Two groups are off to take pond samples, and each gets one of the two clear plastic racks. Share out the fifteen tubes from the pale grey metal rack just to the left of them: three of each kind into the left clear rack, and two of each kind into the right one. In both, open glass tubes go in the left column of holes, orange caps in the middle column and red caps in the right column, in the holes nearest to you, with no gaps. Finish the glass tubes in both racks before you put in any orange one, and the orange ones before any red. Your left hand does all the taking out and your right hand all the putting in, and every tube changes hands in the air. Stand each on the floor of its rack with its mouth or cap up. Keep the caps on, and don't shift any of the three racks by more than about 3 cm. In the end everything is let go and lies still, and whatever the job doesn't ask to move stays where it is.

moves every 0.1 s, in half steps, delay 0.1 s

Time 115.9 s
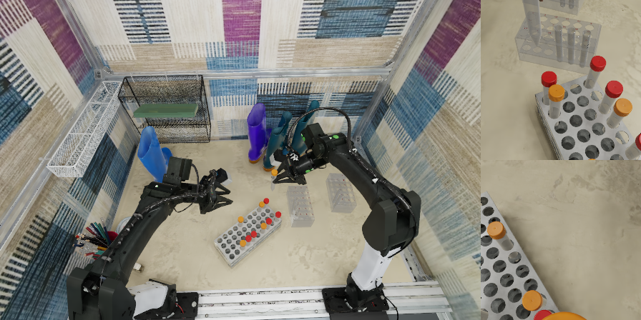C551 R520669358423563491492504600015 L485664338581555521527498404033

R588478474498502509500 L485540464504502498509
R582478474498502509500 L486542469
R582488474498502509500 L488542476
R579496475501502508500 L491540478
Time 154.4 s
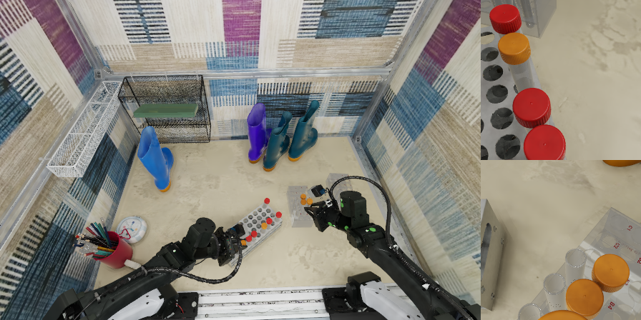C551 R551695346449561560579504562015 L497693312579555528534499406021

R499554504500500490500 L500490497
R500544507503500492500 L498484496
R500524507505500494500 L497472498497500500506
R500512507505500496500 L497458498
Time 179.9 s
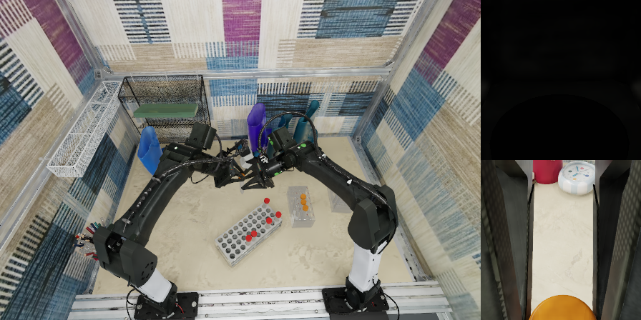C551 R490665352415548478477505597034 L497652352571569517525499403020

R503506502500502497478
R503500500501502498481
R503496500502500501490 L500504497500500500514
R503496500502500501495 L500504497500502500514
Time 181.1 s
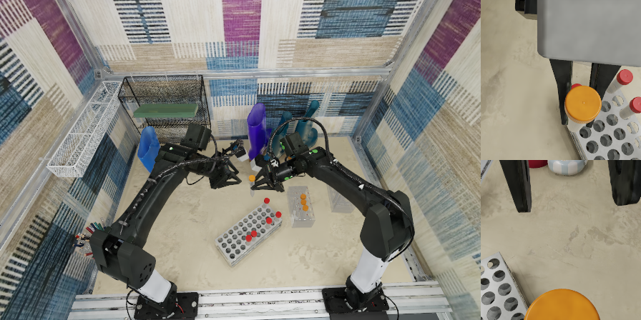C551 R501669352415551486489508599015 L493653351569570518528497404033

R578482516508534503500 L514498501512482491500
R580492513503534502500 L516506499512482491500
R583490513503536502500 L520504500513480490500
R585488514505536504500 L521500506516478489500
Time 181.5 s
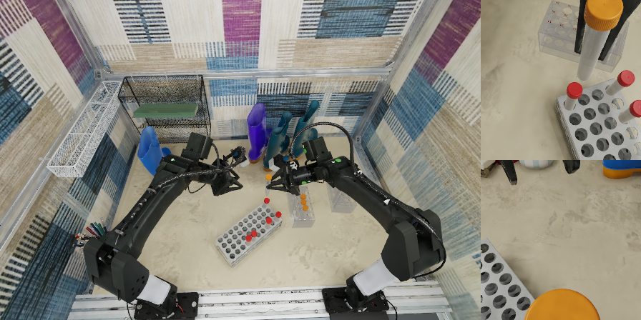C551 R514667352414550502506507600015 L494658349569569523535497406033

R582490512503534502500 L520500507516478489500
R583490513504534501500 L521500509516478489500
R584490511504534501500 L519500512516476489500
R583494510503534502500 L517498510514476488500
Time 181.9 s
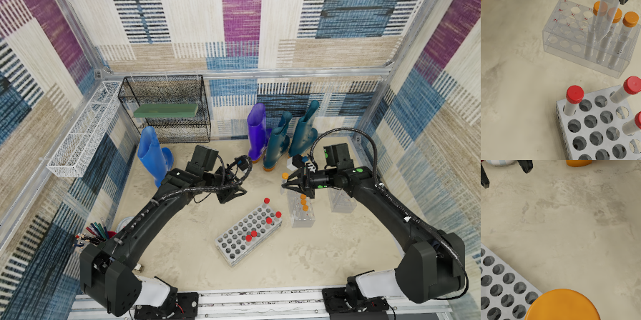C551 R527666353415550518524506597015 L497663347567568529542498409033

R584494508503534502500 L518498509514476488509
R586494510503534502500 L520496510517474488509
R581494509503532500500 L518496509517476488505
R584494508503534500500 L517496510515476486500
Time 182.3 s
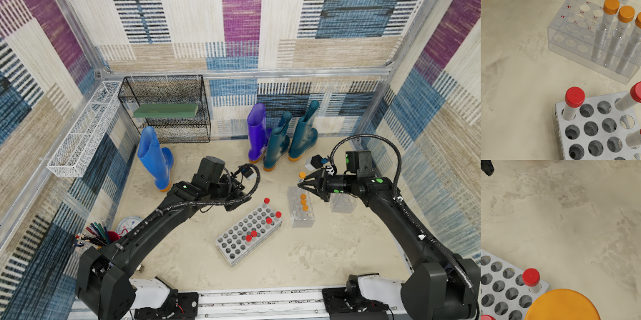C551 R541666354420549534542505591015 L500669346565567536550498413042

R586496505502534501500 L516494515515474486500
R583500503499534502500 L518492513515476486500
R584500501499534502500 L519494512516476485500
R584500501500534500500 L519494512516474485500
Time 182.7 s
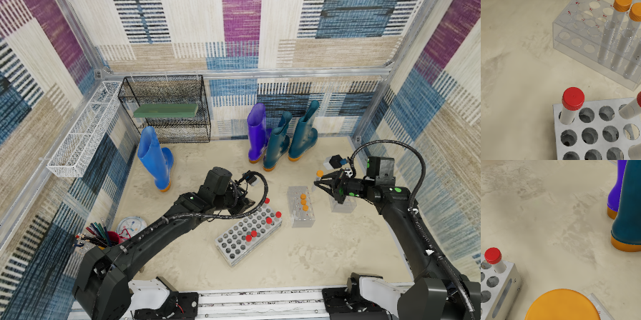C551 R555665356428548550558504581015 L503675345562565543557499418042

R582502502500532500500 L517492510516474485500
R583512503500532500500 L516488512516474485500
R583524503502532501500 L515488514516474485500
R585530504502532501500 L516490512516474485500
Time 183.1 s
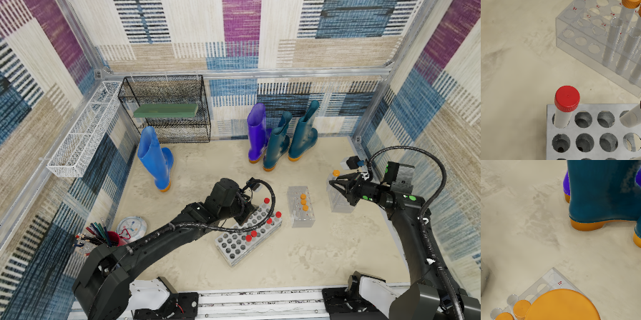C551 R569666356438548562572504569015 L506680344560563549564500423042

R582532507504530501500 L516492512515478484500
R581532509507530498500 L515492514514478485500
R578534509507528498500 L512494514512480487500
R564526508508522496500 L512494514511482488500
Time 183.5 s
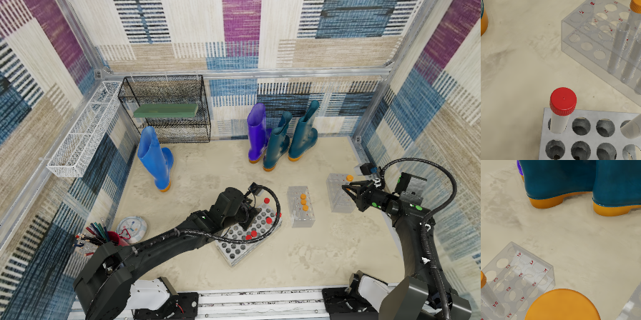C551 R582674356450549571583506555015 L508683343557560556570500428042

R557520511508520496500 L509496512509486492500
R550520510508518496500 L509494512509488492500
R547524508507516498500 L507492510509488492500
R542522507504514498500 L507492508506490492500
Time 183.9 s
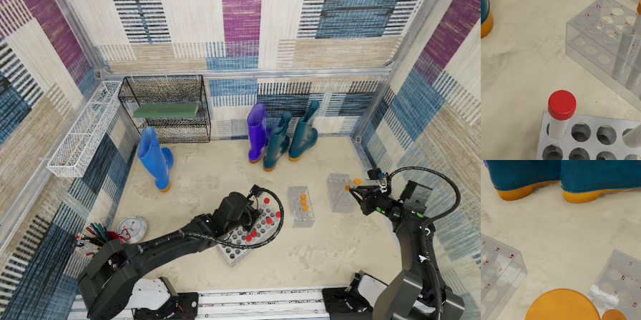C551 R590679357458548577589505546015 L509684343555558559573501431042

R538516509504512498500 L504492508506492492500
R532512507504510498500 L504492508506492492500
R526510505504508498500 L504492508506494495500
R522510504501508498500 L505494506506494495500
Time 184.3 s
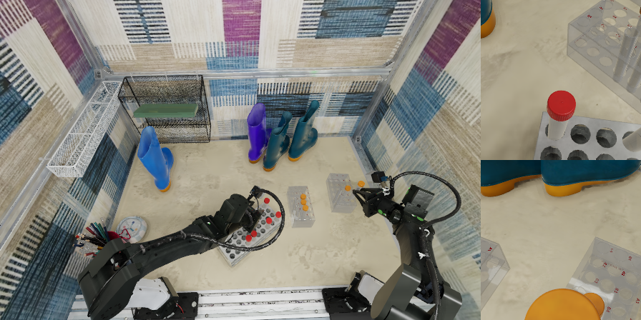C551 R594682357462548579591505541015 L510685343555557561574500433042

R519512505501506498500 L505492506506494495500
R520516503500506500500 L504492505505494494500
R519518502500506500500 L504494505504494495500
R516512502 L504492505504494495500
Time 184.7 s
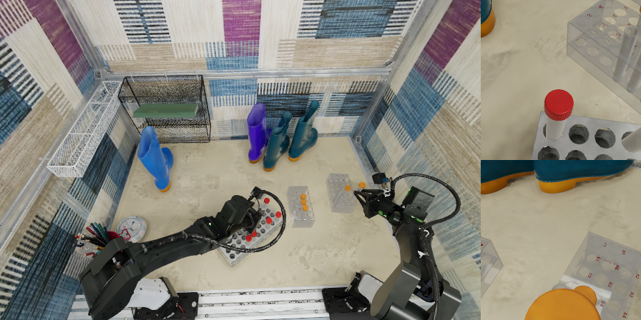C551 R596684357464548580592505539015 L510686343554557561575500433042

R513506502 L504492505505496496500
R512502504 L502490507506496495500
R512502504 L502490507506496495500
R510502503 L502490507506496495500
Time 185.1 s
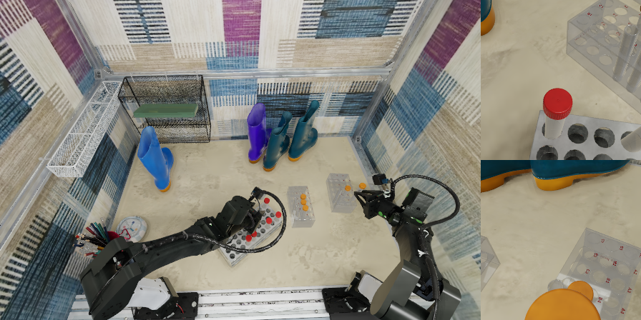C551 R596685357464548580592505538015 L510686343554557562575500434042

R510502503 L502490507504496495500
R509502502 L502492504
R504502501 L500496503
hold
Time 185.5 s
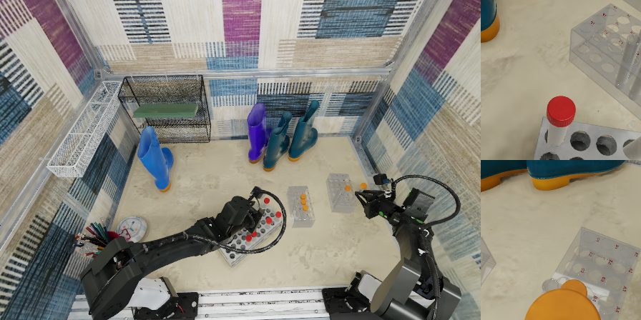C551 R597685357465548581593504537015 L510685343554555564576500435042

hold
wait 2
R498498509 L503502502
R497498518500502500500 L505502506
R491500528 L514500515
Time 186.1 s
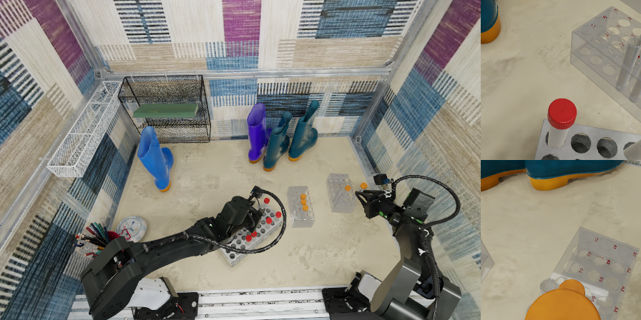C551 R598685358466548581593505537015 L510685344554555564576500435042

R483500535 L522494524
R485502529 L531490536
R491504518501500498500 L539482545506502495500
R497506510 L539486545506502495500
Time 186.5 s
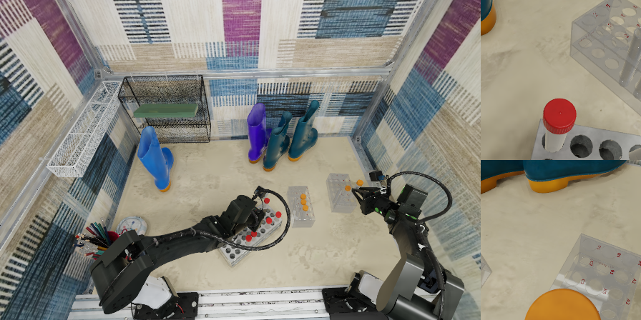C551 R596686361466548581593505536015 L513689346552558563576501435042

R496510505 L535490544505502494500
R495508504 L522484534505502494500
R495510504 L518486529506502495500
R494510505 L518486526506502495500
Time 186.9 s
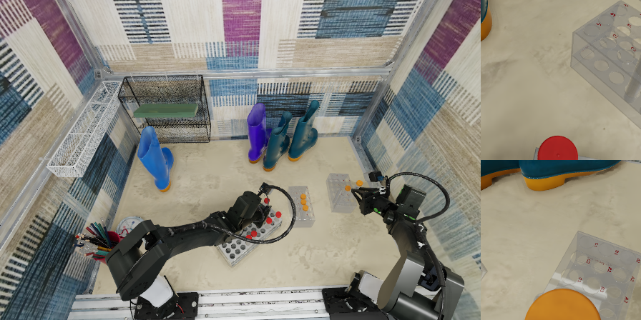C551 R596688362467548581593505536015 L517691350552558563577500436042

R494508505 L518486526506502495500
R495510504 L515488524505502496500
R495512504 L511486521505502496500
R493510502 L510484520506502495500
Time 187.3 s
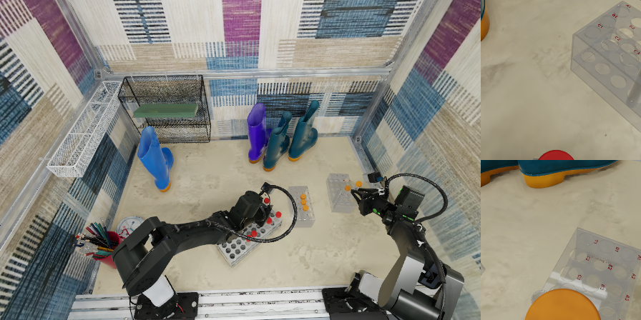C551 R597690362467548581593505535015 L519693352552557563577500436042

R493512502 L508484516505502496500
R494510505 L506486515505502496500
R494510505 L505488514
R495508504 L503490512
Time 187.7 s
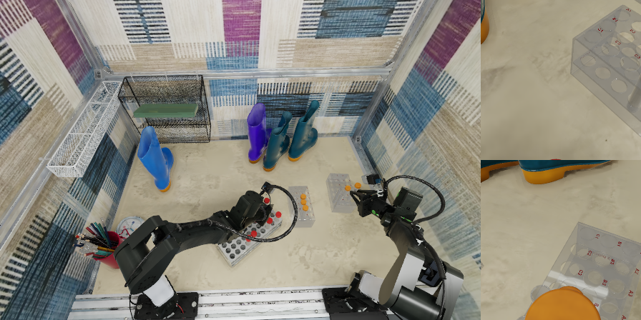C551 R596692362467549581593505535015 L519693352553556564577500436042

R493506502 L503492512
R493504502 L502490511
R493502502 L502492511
R495500504 L500492510
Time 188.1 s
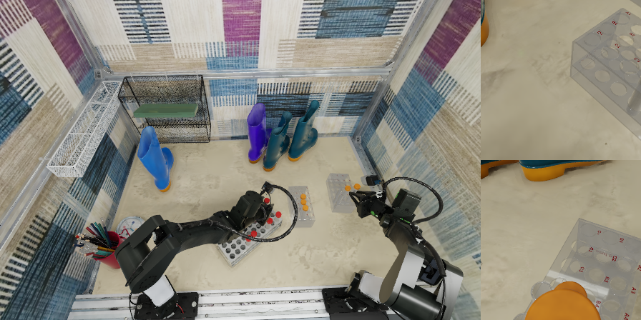C551 R596694362467548581593505535015 L520693353553556564577500436042

R495498504 L500492510
R495498504 L501492508
R495498504 L504492505
R495498504 L505492504
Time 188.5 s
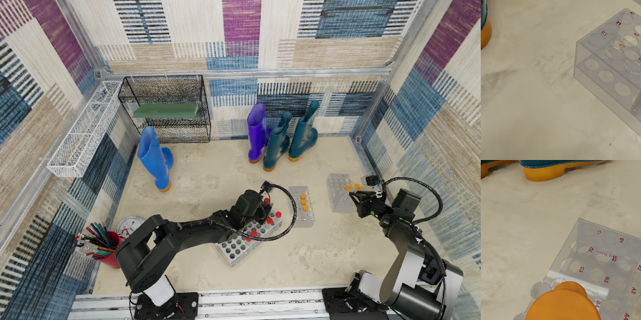C551 R596694362467548581593505536015 L519693354553556564577501436042

R496500502 L505492504
L503494502
hold
hold
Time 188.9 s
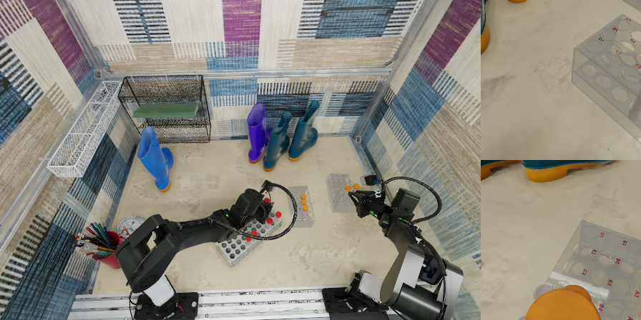C551 R596694362466548581593505536015 L520692354554555564576501435042

hold
hold
R500508503500500497500 L498502499498500499474
R502516504501500496500 L498502499498500499474
R503536502500500493500 L498502499498500499486
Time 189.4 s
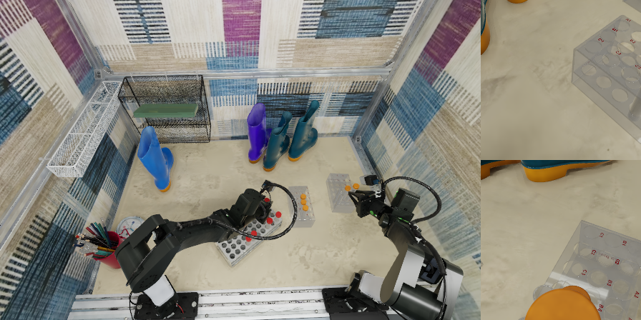C551 R596694362466548581593504536015 L520692354554555564576501435026

R503552500500500490500
R500554500500500490500 L497500500
R502546501501500488500 L494500501
R503526502504500491500 L489500502501502496506
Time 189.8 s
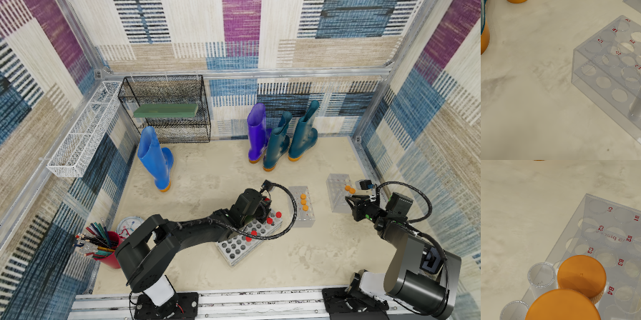C551 R595703362467551579593504536015 L520692354554555564576500435020

R505514504503500492500 L482498504500500493500
R503502502505500494514 L475498503500500493500
R502500501504498495508 L470498503500500493500
R500500497 L467500500500500493500
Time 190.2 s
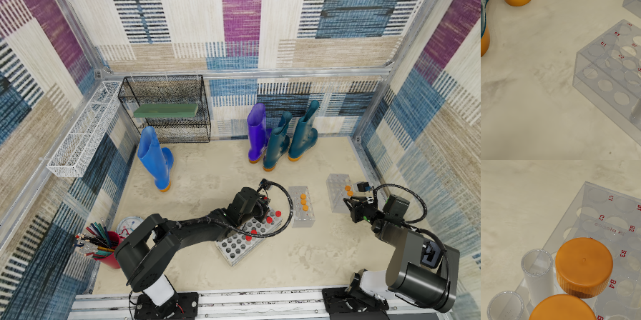C551 R596705362469551580593501536022 L518692355557553563575497434020

R499502492498498499500 L466500499500500493500
R501498478 L471500495
R503492470 L476500495
R502488464 L480500493500500497500
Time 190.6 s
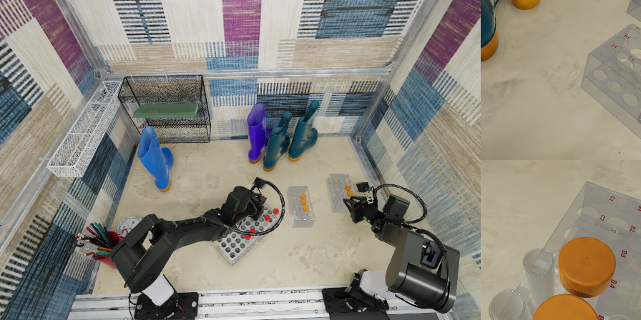C551 R596705361469552580593500536023 L515691357559550563575495434020

R501488466498496503500 L483500492
R499494469496494505500 L483500492
R496496472498494506500 L486500492
R498490476500496503500 L487502490
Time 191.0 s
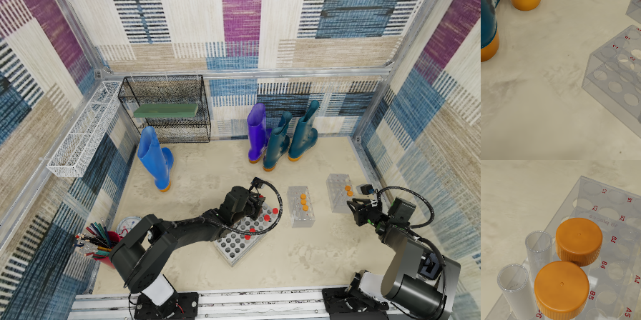C551 R598704358470553580594499535023 L514691357560550563575494434020

R500484480 L487502490
R499484482 L487502490
R498490486 L490502493
R496490492502496504500 L496502495
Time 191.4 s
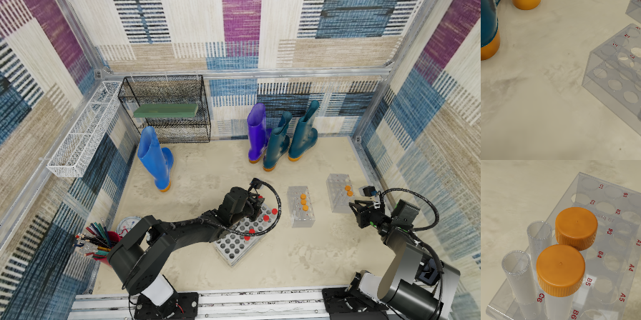C551 R599703356471553580594499535023 L513691356560549563575494434020

R496490495502496504500
R497488498
R497488498
R497488498
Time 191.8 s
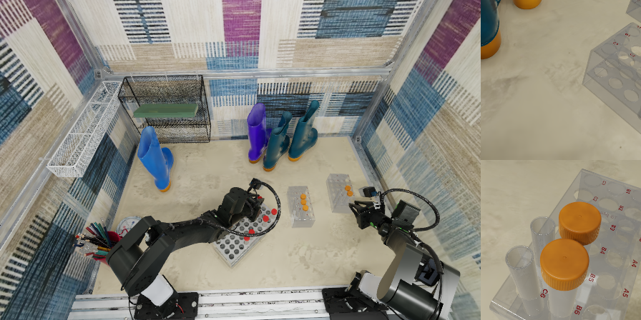C551 R598703355470553579593500536023 L513691356560549563575494434020

R498488499
R500488500
R500492500
R502494501
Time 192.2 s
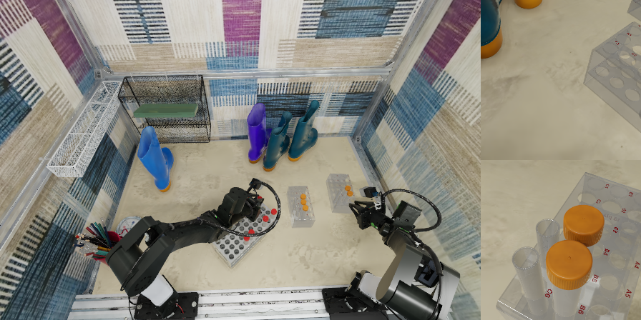C551 R598702355468552580593501537023 L513691356559550564575494435020

R500498500
hold
hold
hold
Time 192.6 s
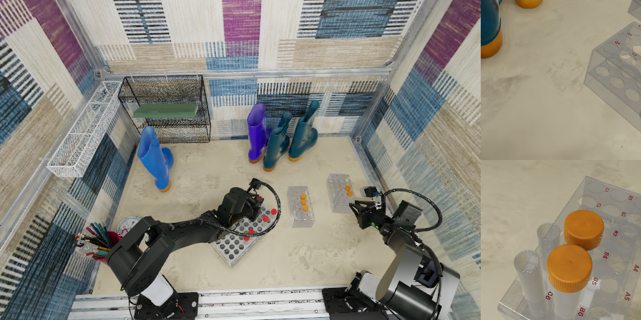C551 R598701355468551580593500537023 L513691356559550564575494435020

R494488498499498502500 L500500500
R485474494495496504500 L503500500
R468450496495488504500
R451438495495480504500
R438438493494476505500
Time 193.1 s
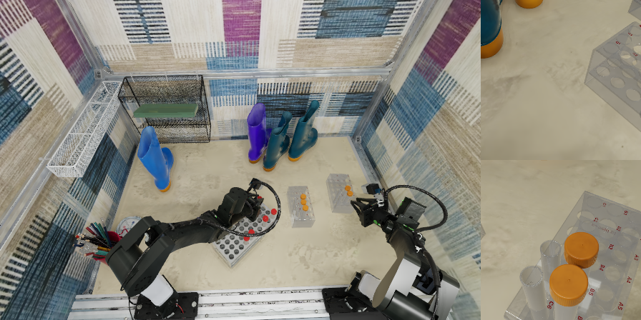C551 R597695355467551579592499539023 L512691356559550564576494435020

R443462489490478507500
R441466488490478507513 L501492498499500502500
R440462490490476507513 L501482498
R433448492491474506508 L501474498498500503500
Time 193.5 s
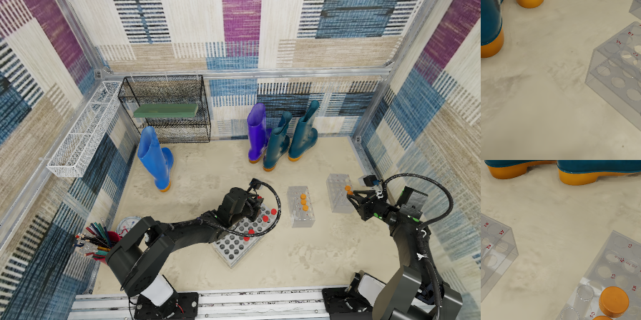C551 R589685355458551575587500549031 L512691356558550564576494435020

R445454493494478505500 L504472498
R430440492495472504500 L507440500
R413426492494464505500 L507410500501502498500
R390420497495452504500 L509378502
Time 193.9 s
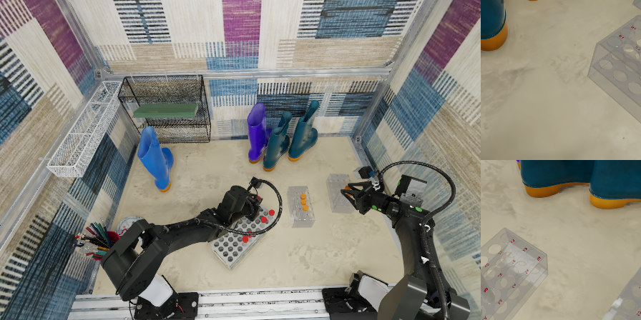C551 R580674356449551569580500560035 L511689356556554563577495436020

R380430499495448504500 L509364502
R386476494489450504500 L505380496500504497500
R395502493486456505500 L503400492497508500500
R418514493488464503500 L502428491496510502500
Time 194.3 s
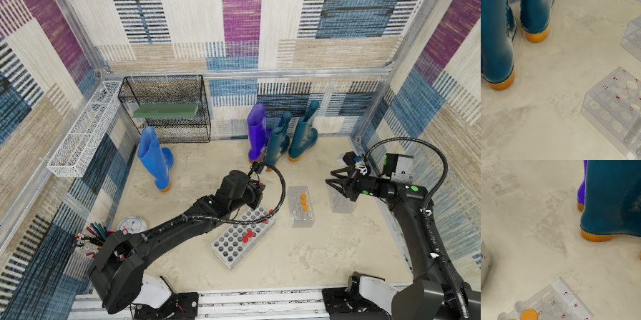C551 R561661356432550553561498580035 L512668357557550565577495436020

R418512496492464501500 L497436490497518500500
R416506499494462501500 L494436488500526500500
R423506499496466502500 L493438490503526500500
R421508498496464502500 L486444489505534496500
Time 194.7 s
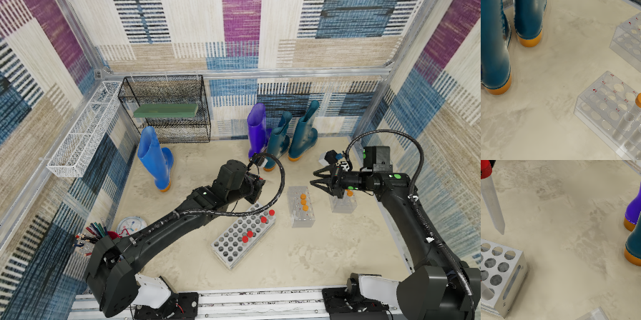C551 R548661356422551537544501590035 L511659356560553560573495432020

R417510497496462502500 L484454485508540496500
R425508496496466502500 L485466486508538496500
R422508496496464502500 L488468483508542496500
R419508494493462502500 L489468482509548494500
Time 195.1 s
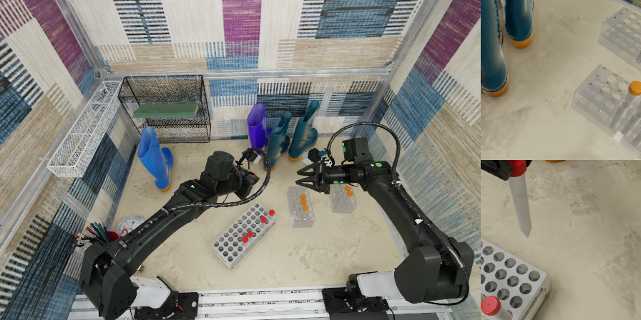C551 R536661356417551522527502596035 L506657355566554552565495424020

R426508494493466502500 L489468484509542494500
R423512492493464502500 L488468483510544493500
R421514488492464501500 L489472479509548494500
R427512490493466500500 L489472482508544493500
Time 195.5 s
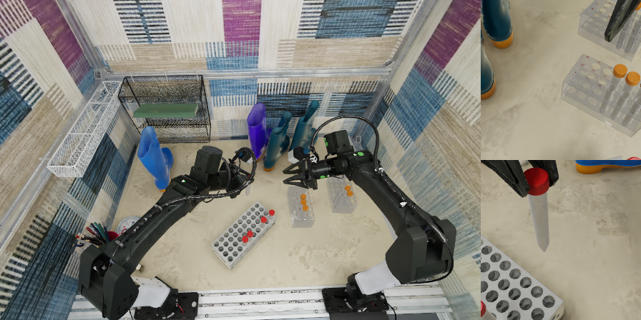C551 R524661356414550507509502600035 L502656354573554542552495415020

R434514488493468500500 L491478486508540493500
R445516486493472500500 L496488485505538494500
R450514487492474501500 L496494489504534495500
R455516486490476500500 L496492492504530495500
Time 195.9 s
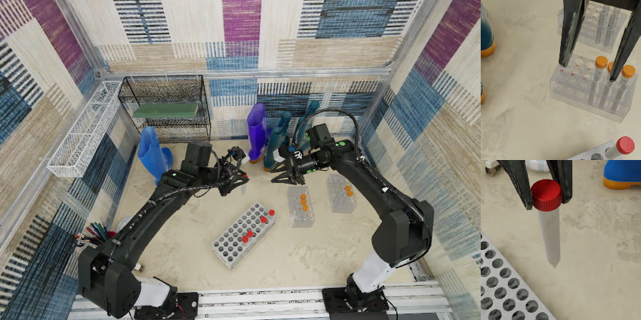C551 R514661357414550494494501600035 L499654352579552532539497408020

R462518487488480499500 L499488492504526495500
R472516487490486500500 L502488494502520494500
R476516485490488500500 L502488497503516492500
R477516487491490498500 L502488501503514492500
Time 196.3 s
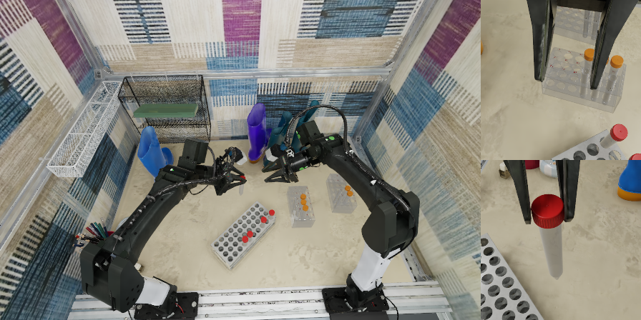C551 R509661357414550487486501599035 L497654351581553526532498405020

R473516492491488498500 L502488504503514492500
R472516494491488498500 L502488507502512494500
R475518493491488498500 L502488507502512494500
R480518490490492500500 L504488505502510494500
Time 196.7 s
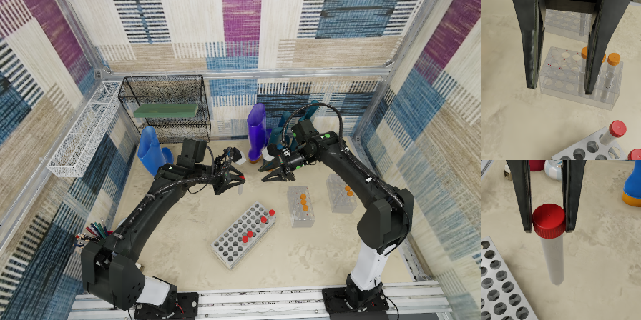C551 R506660357415550484482500598035 L496654351581553524530498404020

R486518489488494499500 L504488505502510491500
R488518489488494499500 L505488504502510491500
R490518490490496497500 L505488504502508491500
R490518490491496498500 L506488505500508493500
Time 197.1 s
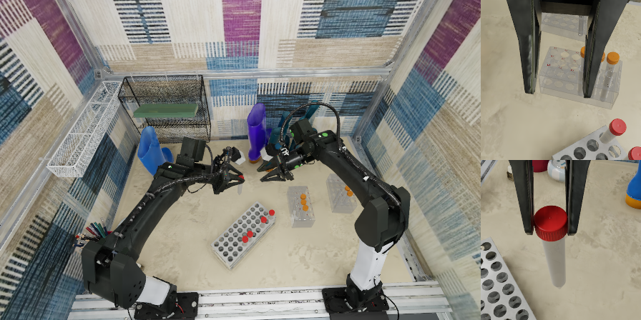C551 R506660357415549483481501598036 L496653351582553523529498404020

R490518490491496498500 L506488505500508493500
R492518491491496498500 L506490505502506494500
R495516494491498498500 L504494501501504496500
R498510496 L503494500
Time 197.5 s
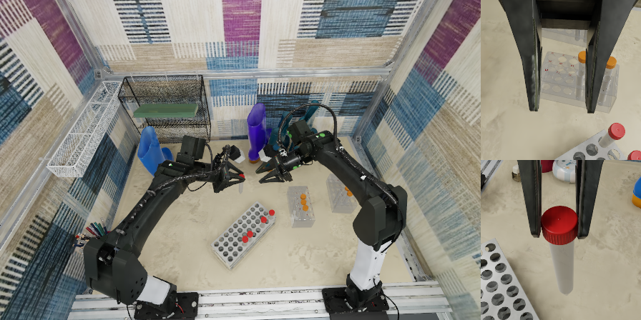C551 R504662356415549480479503598036 L496652352583551521526498404020

hold
hold
hold
hold
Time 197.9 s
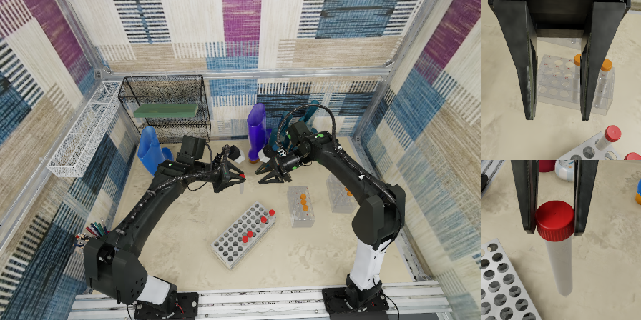C551 R504662356415549479479505598036 L497652351584550520525497403020

hold
hold
hold
hold
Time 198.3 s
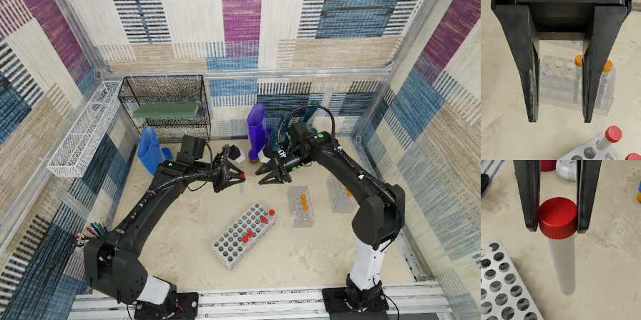C551 R504663356416549479479505598036 L497652351584550520525498403020

hold
R497506500503502492500
R494512501504502485500
R467518497506502479500
R444522498508504473500
R433518499509504479500
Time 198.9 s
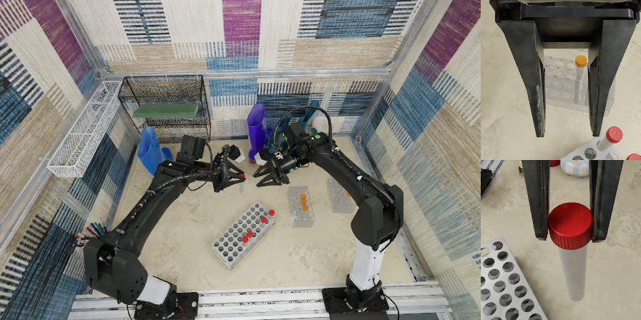C551 R501664353418553477477506597036 L497652351584550521525498403020

R436518504508506483500
R461516518506510489500
R476510522506510492500
R481506518506506495500 L506496495
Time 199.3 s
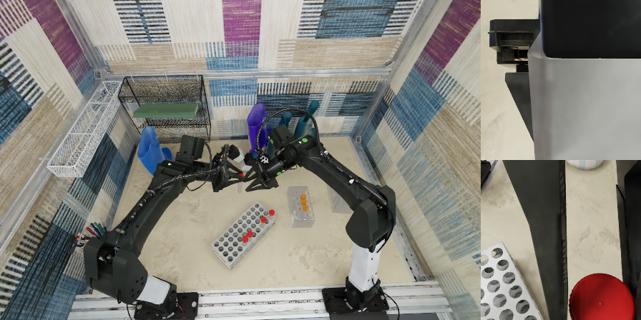C551 R493666350422558478477507597036 L496652352583551522527498404020

R484506515505504496500 L506496495
R485504514507502498500 L505496496
R488504513506502499500 L505496496
R488504513 L505496496
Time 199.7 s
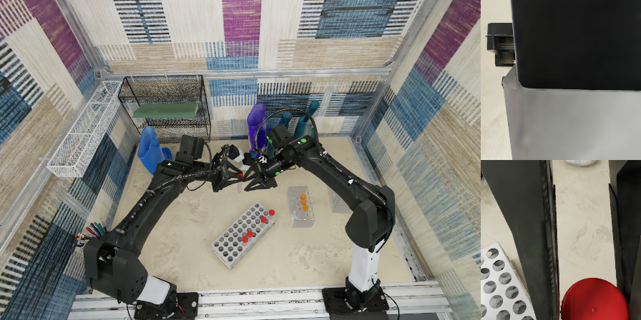C551 R493666351422559479479507597036 L495653352583551522527498404020

R489504512 L504496495
R490502510504500498492 L504496495
R496500509504500498492
R504498508501502498477 L498504499
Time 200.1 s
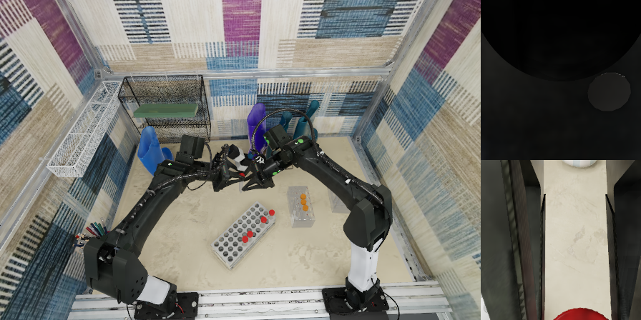C551 R491666352422560479478505597031 L496651352584549521525498403020

R506502502501502498482 L496506499
R507502500500502497490 L496506499498498503514
R507502498498502499495 L494506501499498504514
R511502498498500499495 L484502495498500503509
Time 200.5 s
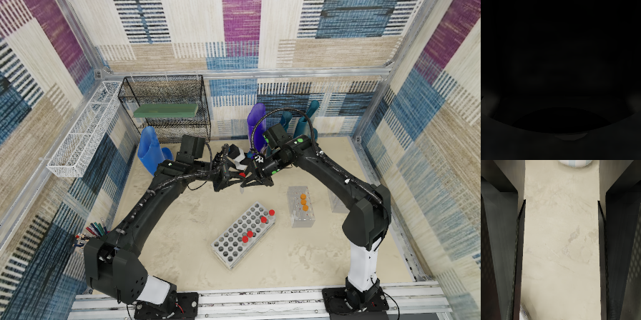C551 R490666352423560480478504598015 L497651352585549521525498403029

R513500500498500499495 L472496491
R529500502500502500505 L462488484498494503500
R545498504 L456476482499490502500
R571496506503506502500 L468472466500482500500
